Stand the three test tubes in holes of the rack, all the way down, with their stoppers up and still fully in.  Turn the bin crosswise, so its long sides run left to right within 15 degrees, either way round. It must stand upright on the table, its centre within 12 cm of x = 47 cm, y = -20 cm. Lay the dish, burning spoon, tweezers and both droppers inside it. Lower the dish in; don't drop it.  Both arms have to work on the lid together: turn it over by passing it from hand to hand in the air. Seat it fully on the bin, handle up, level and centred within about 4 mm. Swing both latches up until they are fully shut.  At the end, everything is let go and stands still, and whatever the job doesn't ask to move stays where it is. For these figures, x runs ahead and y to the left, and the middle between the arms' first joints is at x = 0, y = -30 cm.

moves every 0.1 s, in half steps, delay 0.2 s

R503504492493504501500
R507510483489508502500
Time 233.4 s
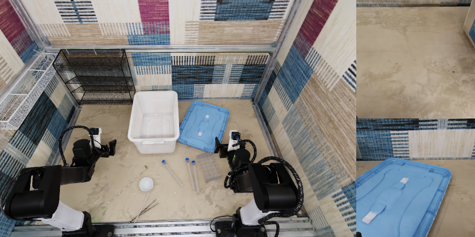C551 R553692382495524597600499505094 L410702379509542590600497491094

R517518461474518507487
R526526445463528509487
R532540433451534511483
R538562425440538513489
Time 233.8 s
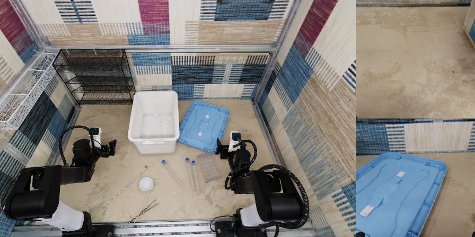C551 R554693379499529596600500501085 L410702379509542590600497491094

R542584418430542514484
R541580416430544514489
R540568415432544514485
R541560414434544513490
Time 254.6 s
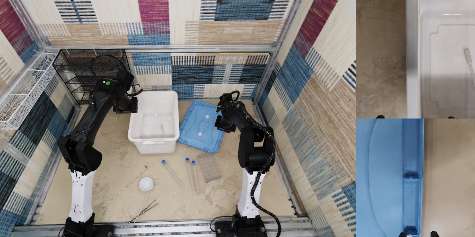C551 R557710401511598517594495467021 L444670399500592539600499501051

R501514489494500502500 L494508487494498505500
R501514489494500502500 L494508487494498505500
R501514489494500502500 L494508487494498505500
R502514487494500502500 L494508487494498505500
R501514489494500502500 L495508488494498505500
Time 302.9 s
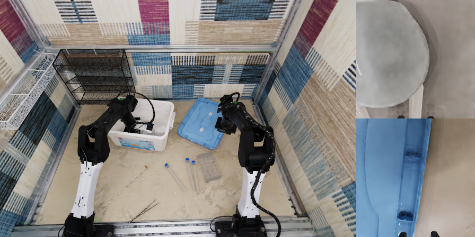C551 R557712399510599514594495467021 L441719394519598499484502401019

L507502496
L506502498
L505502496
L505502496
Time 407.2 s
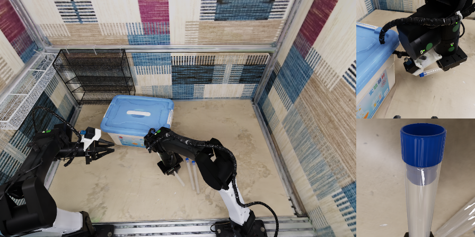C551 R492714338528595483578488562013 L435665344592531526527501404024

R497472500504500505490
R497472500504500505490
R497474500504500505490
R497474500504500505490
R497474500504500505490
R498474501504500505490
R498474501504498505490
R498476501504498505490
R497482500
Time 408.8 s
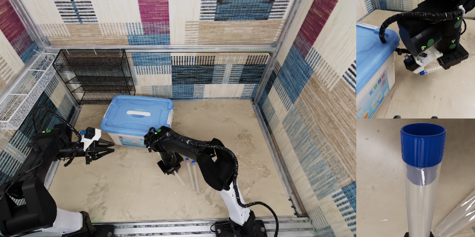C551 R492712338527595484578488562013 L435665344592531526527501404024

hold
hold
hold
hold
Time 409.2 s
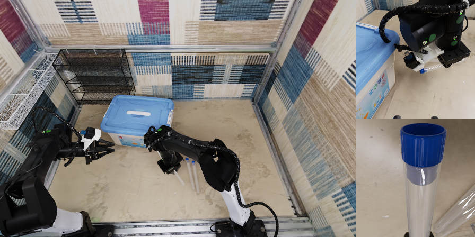C551 R492710338526595485578489562013 L435665344592531526527501404024

R500494500505504503490
R500484500512508508490
R498462501530518516490
R497446505546526526490
R499432514563536533490
R501426528574542536490
R514436546580546534490
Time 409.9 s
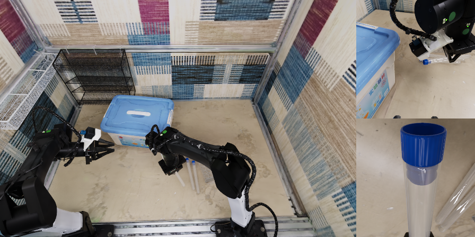C551 R492705336519598492581488557013 L435665344592531526527501404024

R527448559583548531490
R549464574588550524490
R562468584591550522490
R572466591594548519490
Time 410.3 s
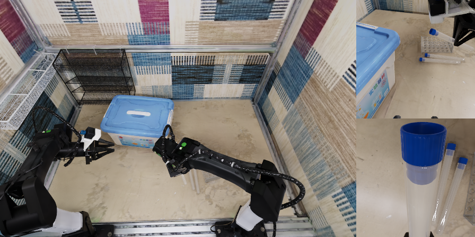C551 R498692338504596528592485536013 L435665344592531526527501404024

R576458593596548519490
R580452595598546518490
R582446593599548520490
R580448592592544518490
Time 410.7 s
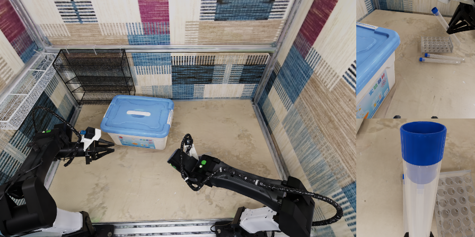C551 R511690347507578562597481512013 L435665344592531526527501404024

R576452587587540514490
R568464581574534512490
R561472576563528511490
R551480570555522511490
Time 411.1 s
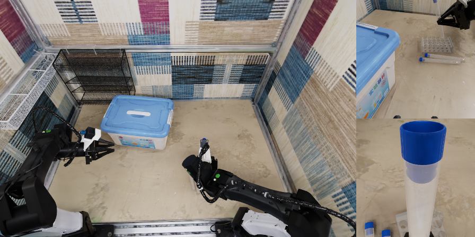C551 R526689357517552583598484490013 L435665344592531526527501404024

R542488564546516510490
R525492547538510510490
R512486535532506512490
R498480523527502513490
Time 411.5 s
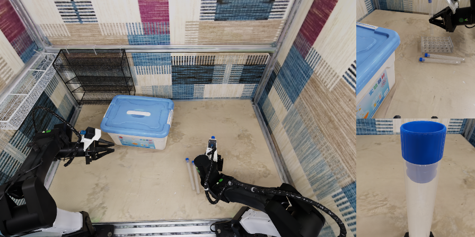C551 R536693366527538589596485477013 L435665344592531526527501404024

R500484516522502513490
R502486511518504511490
R504486507515504511490
R505488506512504508490
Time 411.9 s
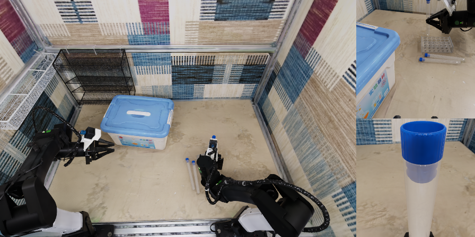C551 R536693368526532591596488477013 L435665344592531526527501404024

R507490505511504506490
R507492505511504506490
R507492505510504505490
R507494505508504506490
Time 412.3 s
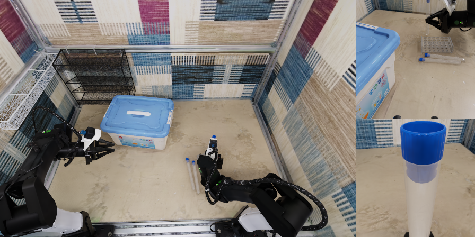C551 R536692369526530592597490476013 L435665344592531526527501404024

R508494503508504506490
R508494503508504506490
R507494505508504506490
R508494503508504506490
R508494503508504506490
R508494503508504506490
R508494503508504506490
R508494503508504506490
R505494503508504506490
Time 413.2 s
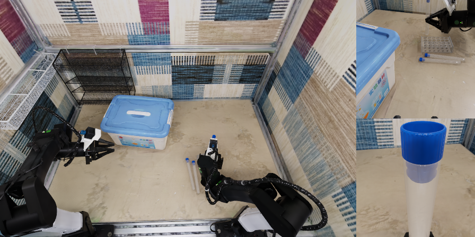C551 R536692369526530592597490476013 L435665344592531526527501404024

R501492504507504505490
R501490504507502505490
R501488504507502505490
R501490504505502503490
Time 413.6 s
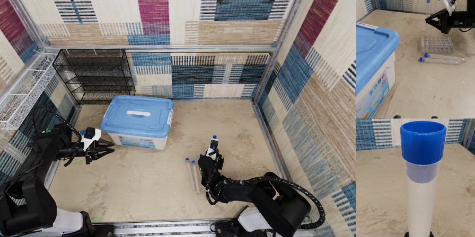C551 R536692369526529592597491476013 L435665344592531526527501404024

R500492503505502503490
R500492503505502503490
R500492503505502503490
R501492502505502503490
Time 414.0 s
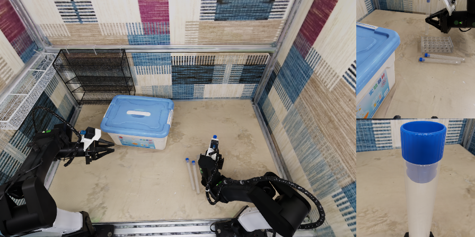C551 R536692369526529592597492475013 L435665344592531526527501404024

R501492502
R501492502
R501492502
R501496504
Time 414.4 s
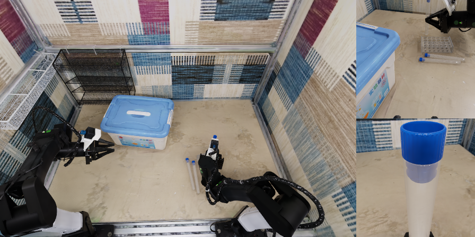C551 R536692369526529592597492475013 L435665344592531526527501404024

R501500507
R501504507
R501504507504504502490
R500504506505502503490
R500504506505502503490
R501504504507502505490
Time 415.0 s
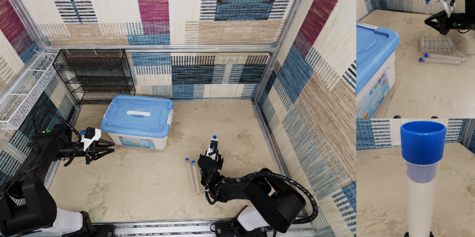C551 R536694370527529592596491475013 L435665344592531526527501404024

R500504503507502505490
R500506503507502505490
R501508502505502503490
R501502502505502503490
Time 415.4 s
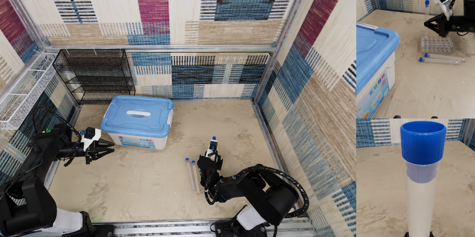C551 R536697370527529592596491475013 L435665344592531526527501404024

R501500502507502505490
R500502503507502505490
R500502503505502503490
R500502503505502503490
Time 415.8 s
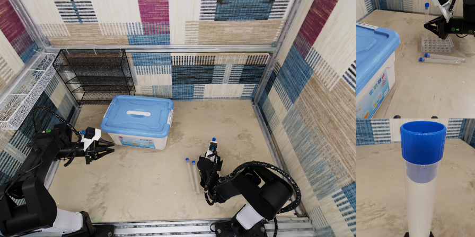C551 R536699370527529592596491475013 L435665344592531526527501404024

R501502504507502505490
R503502503507502505490
R501504502507502505490
R500502503507502505490
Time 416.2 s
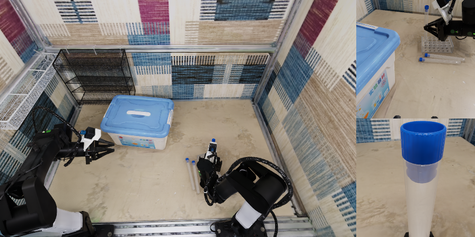C551 R536701370527530592596491475013 L435665344592531526527501404024

R500500503507502505490
R500500503507502505490
R501500502505502503490
hold
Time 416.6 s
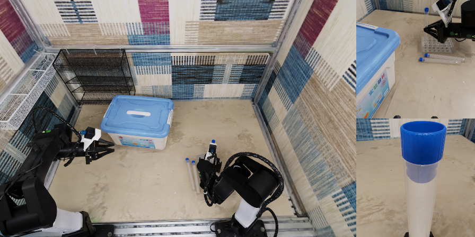C551 R536703370527529592596492474013 L435665344592531526527501404024

hold
hold
hold
hold
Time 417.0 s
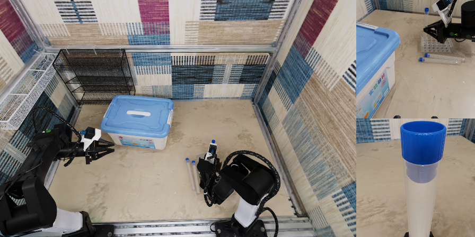C551 R536703370527528592596493474013 L435665344592531526527501404024

hold
hold
hold
R502500499500502500523
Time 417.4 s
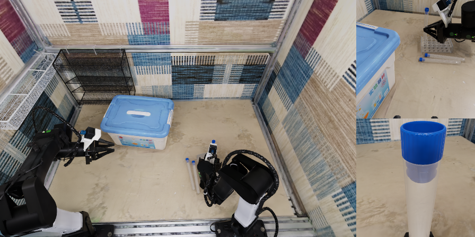C551 R536703370527528592596494474013 L435665344592531526527501404024

R502500499500502500523
R502500499500502500519
hold
hold
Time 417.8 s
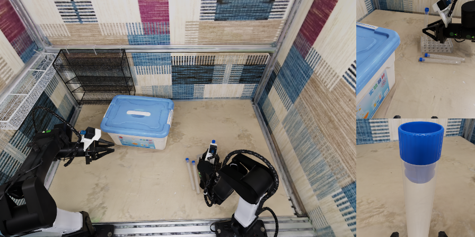C551 R537703370527527592596493473034 L435665344592531526527501404024

hold
hold
hold
R495496488
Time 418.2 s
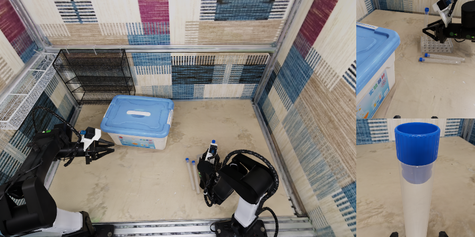C551 R537703370528527592596493473034 L435665344592531526527501404024

R493490477
R489474457487498503500
R484458445477498507500
R480468453457496508500
R480504467433492503500
